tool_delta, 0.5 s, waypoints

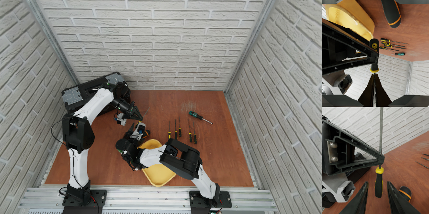R -125 741 443, 10 9 99, 88 46 -13, 39. L -100 691 461, 77 58 -28, 12 30 95, 3. Camera 888, 1 79 62, 100 -1 0

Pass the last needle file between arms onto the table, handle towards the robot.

R499502500500500499501 L500500500500500500497
